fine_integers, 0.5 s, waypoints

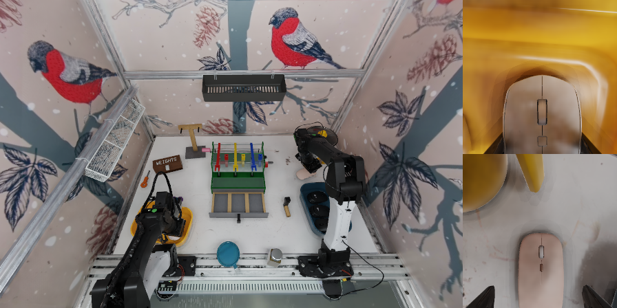R 438 -343 75, 17 -43 -89, -92 -40 1, 77. L 135 306 26, 17 -3 -98, -15 -99 0, 59. Camera -150 55 848, 66 1 -75, 0 -100 -1
43832,-34309,7480,23559,-15407,5605,7650,13517,30620,2570,31081,-2351,2726,5941

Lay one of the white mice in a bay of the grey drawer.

43806,-34305,7466,23540,-15457,5593,7682,13962,29363,9242,31174,-2310,2679,4920
